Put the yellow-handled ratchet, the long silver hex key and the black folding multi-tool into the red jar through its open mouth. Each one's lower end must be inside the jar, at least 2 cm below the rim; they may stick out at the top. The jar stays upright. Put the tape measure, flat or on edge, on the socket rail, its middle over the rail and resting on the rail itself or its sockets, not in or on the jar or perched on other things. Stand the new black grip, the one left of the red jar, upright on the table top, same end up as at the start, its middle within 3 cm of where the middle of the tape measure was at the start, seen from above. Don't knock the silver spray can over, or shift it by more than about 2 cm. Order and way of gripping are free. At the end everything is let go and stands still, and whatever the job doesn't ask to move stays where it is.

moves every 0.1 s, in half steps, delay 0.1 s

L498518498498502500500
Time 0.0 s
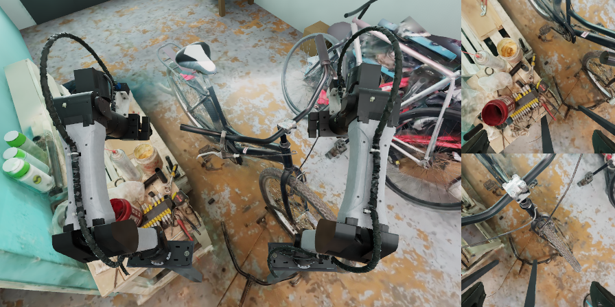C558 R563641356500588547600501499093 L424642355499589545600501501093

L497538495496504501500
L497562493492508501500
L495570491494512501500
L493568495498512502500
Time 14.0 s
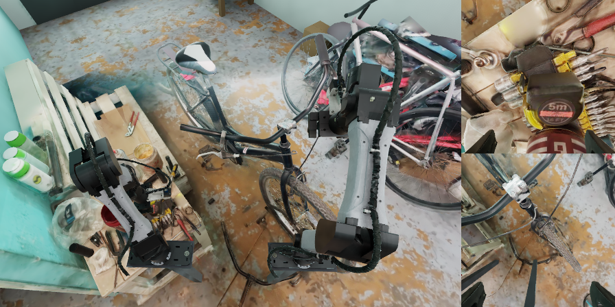C558 R563641356500588547600500499093 L407746343507599513520511403080

L508424451475444502500
L501430452477442503500
L497434453479440503500
L487444453484440501477
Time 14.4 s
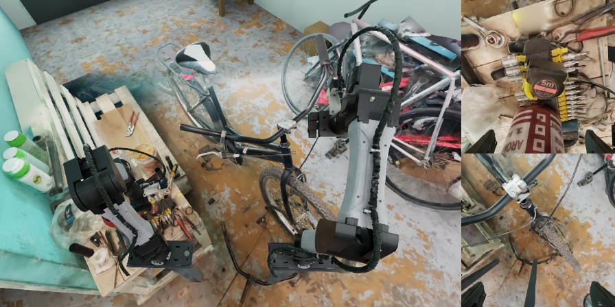C558 R563641356500588547600500499093 L407734339503600509544507410080

L478448456488438500477
L466456458492438501487
L461460462496440501500
L457466465500442502500
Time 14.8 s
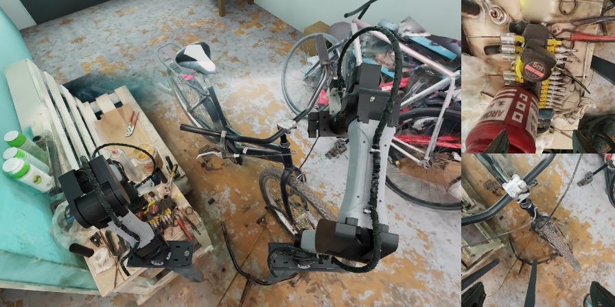C558 R563641356500588547600500499093 L404727333503600506568503426058

L455470467502442500500
L455476467504444499500
L457480467507444497500
L458482471510446498500
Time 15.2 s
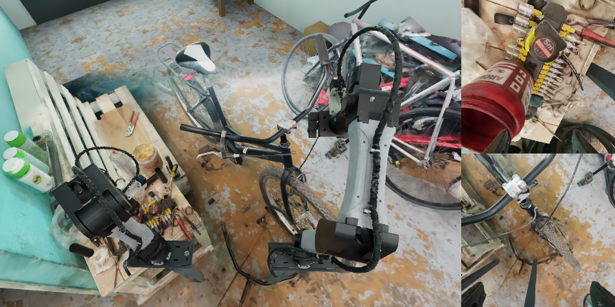C558 R563641356500588547600500499093 L397724326501600508586503449058

L458482473512446498500
L458484473512448498500
L456486473513448496500
L454488473514448498500
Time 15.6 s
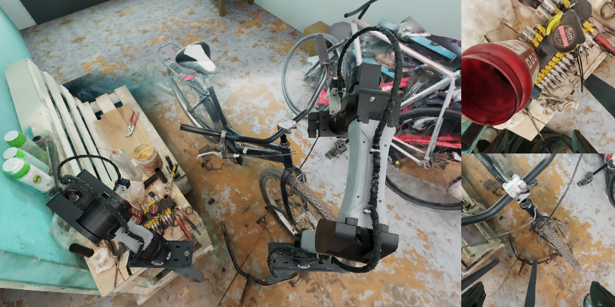C558 R563641356500588547600500499093 L389722319500599513598503479058

L451486476514448500500
L447488480518448503500
L442488481519448505500
L436492482521448509500
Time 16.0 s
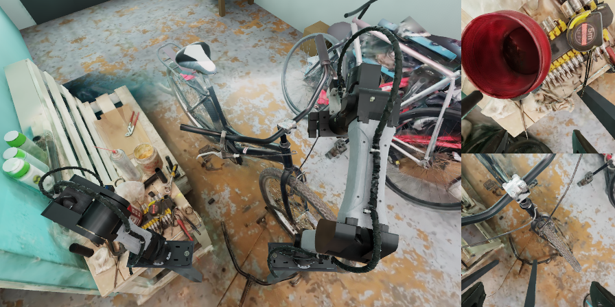C558 R563641356500588547600500499093 L384722314498598518600501503058

L434496482521450509500
L436502482522450512500
L436506480522450512500
L438510480524450516500
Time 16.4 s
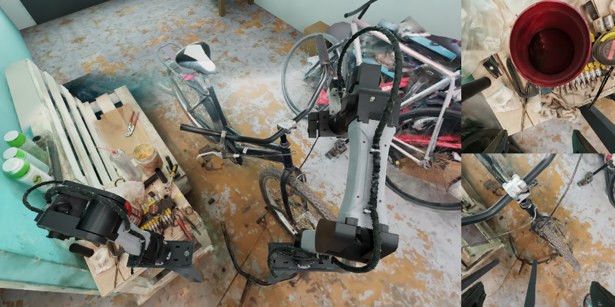C558 R563641356500588547600500499093 L376722308489596526596503529058

L432510483526452518500
L430510483525452522500
L424510482527452524500
L420508481526452526500
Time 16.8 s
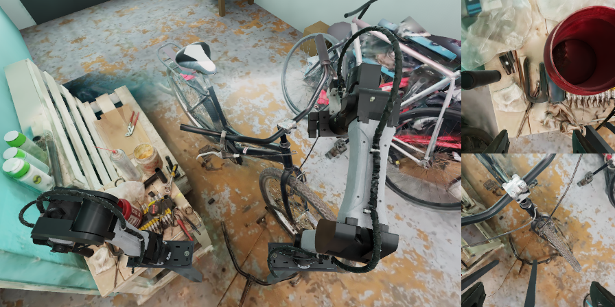C558 R563641356500588547600500499093 L370725304477592531585504552058

L416504481526452526500
L414502481526452528500
L412498478526452530500
L413500476526450530500
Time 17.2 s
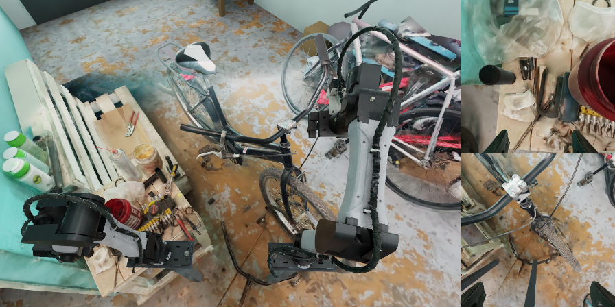C558 R563641356500588547600500499093 L362729300463587533570503571058

L411500474525450532500
L414506481523456534500
L421510486519464535500
L427508491515470535500
